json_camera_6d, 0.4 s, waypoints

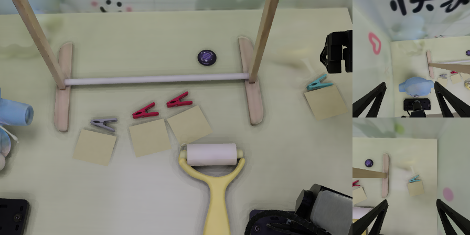R 309 -108 629, -4 -6 100, 100 -6 3, 93. L -415 -192 518, 3 -7 100, 100 5 -3, 93. Camera 703, -1 -43 -90
{"right": {"position": [0.309, -0.108, 0.629], "rotation": [-0.054, -0.997, -0.062, 0.998, -0.056, 0.033], "gripper": 0.093}, "left": {"position": [-0.415, -0.192, 0.518], "rotation": [0.044, -0.996, -0.075, 0.998, 0.046, -0.030], "gripper": 0.093}}

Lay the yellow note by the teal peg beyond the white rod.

{"right": {"position": [0.321, -0.053, 0.780], "rotation": [-0.220, -0.952, -0.215, 0.960, -0.251, 0.127], "gripper": 0.093}, "left": {"position": [-0.415, -0.192, 0.518], "rotation": [0.044, -0.996, -0.075, 0.998, 0.046, -0.030], "gripper": 0.093}}
